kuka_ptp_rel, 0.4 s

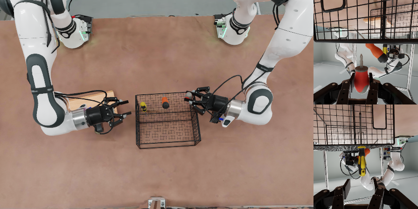R joints 28 41 -19 -95 95 83 47, 567 -110 245, -27 96 -7, -96 -27 3, 52. L joints 3 37 -15 -106 -77 91 -39, 515 160 239, -29 -96 1, 96 -29 0, 34. Camera 858 30 1040, -36 -1 -93, 1 100 -2

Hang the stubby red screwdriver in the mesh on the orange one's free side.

R: GRIP(51.6)
L: PTP_REL {A1 0.03, A2 0.24, A3 -0.05, A4 0.12, A5 -0.02, A6 0.19, A7 0.17}
L: GRIP(0.1)
